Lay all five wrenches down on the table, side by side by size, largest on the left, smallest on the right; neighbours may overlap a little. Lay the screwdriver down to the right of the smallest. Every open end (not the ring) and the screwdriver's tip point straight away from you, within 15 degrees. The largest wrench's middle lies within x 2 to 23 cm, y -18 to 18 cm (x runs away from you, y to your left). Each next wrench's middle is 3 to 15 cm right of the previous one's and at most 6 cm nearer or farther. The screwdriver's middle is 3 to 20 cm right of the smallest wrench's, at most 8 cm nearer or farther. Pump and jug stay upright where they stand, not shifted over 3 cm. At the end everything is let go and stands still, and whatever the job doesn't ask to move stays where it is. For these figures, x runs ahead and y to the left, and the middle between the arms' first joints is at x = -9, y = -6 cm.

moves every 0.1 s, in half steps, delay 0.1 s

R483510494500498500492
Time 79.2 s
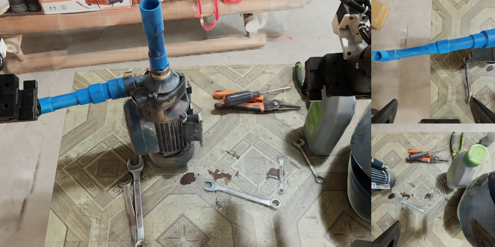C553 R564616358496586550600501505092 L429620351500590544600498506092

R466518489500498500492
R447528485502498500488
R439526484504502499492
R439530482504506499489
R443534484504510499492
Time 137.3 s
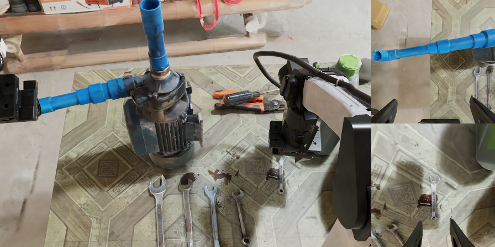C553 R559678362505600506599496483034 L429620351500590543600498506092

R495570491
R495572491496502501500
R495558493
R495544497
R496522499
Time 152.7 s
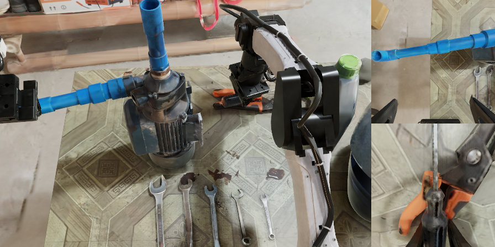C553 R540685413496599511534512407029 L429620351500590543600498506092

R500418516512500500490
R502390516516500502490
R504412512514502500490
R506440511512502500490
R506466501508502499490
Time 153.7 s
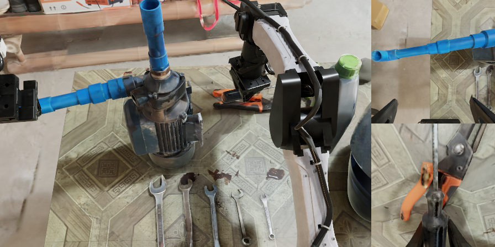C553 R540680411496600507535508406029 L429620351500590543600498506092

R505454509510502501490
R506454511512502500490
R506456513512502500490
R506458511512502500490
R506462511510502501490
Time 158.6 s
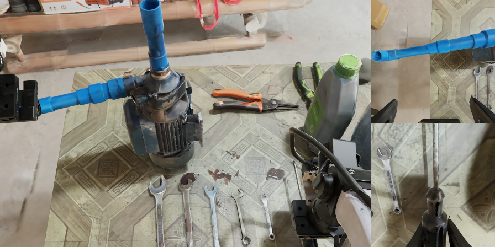C553 R563684323501599516600499500029 L429620351500590543600498506092

R492532483497492505490
R492528485497494506490
R491526491499494506490
R491526495501494506490
R489526495499496506490
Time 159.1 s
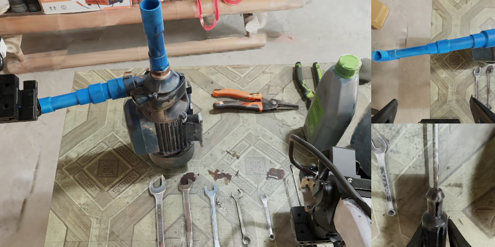C553 R564687323502598518600498503029 L429620351500590543600498506092

R488522490497498506490
R488518490495498507490
R488518488495498507490
R488518490495498507490
R488518490495498507522
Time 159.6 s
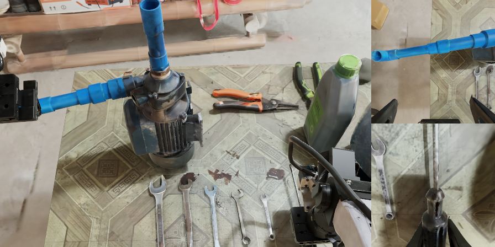C553 R564688323502598518600498503029 L429620351500590543600498506092

R489514491495498507522
R491508495499498506518
R493506495
R495504497
hold
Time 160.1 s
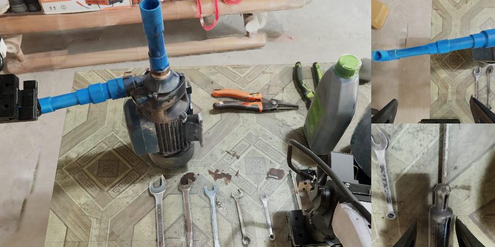C553 R562689322498599517600501505049 L429620351500590543600498506092

hold
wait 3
R504468512506500497500
R507438523512500496500
R507398523512500496500
R508372525514500496500
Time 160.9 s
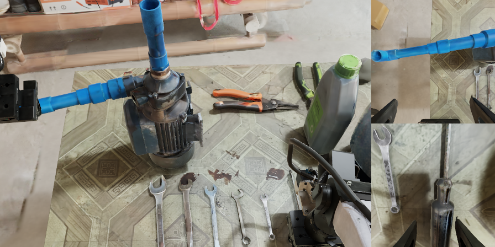C553 R562684321498599516600501505049 L429620351500590543600498506092

R504364516510500497500
R504364512508500497500
R503398508504500497500
R503434506500500498500
R502468502
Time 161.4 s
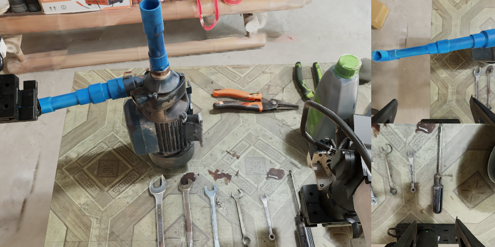C553 R562662321498599517600501505049 L429620351500590543600498506092

R503480506
R503482508
R503482506
R503482506
R505482505
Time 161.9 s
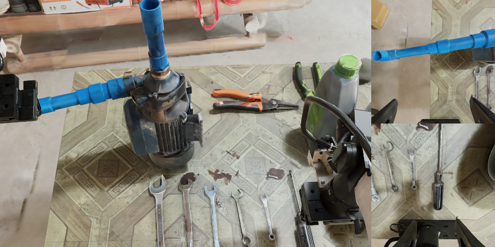C553 R562661321498599515600502505049 L429620351500590543600498506092

R505486505
R502492502
hold
hold
hold
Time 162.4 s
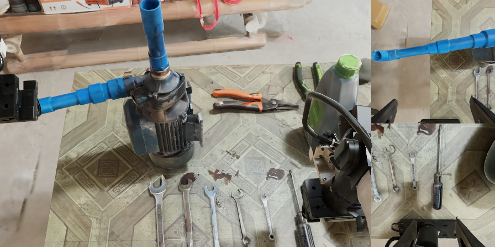C553 R562659322498599517600501505049 L429620351500590543600498506092

hold
hold
hold
hold
hold
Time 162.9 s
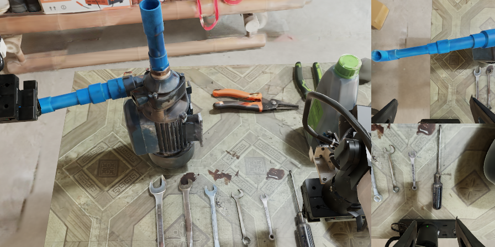C553 R562659322498599517600501505049 L429620351500590543600498506092

hold
hold
hold
hold
hold
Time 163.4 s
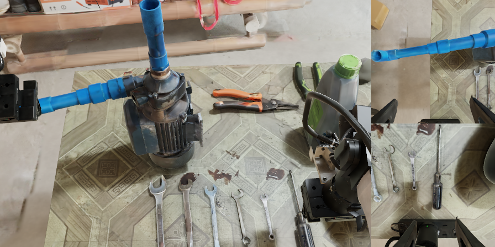C553 R562659322498599517600501504049 L429620351500590543600498506092

done
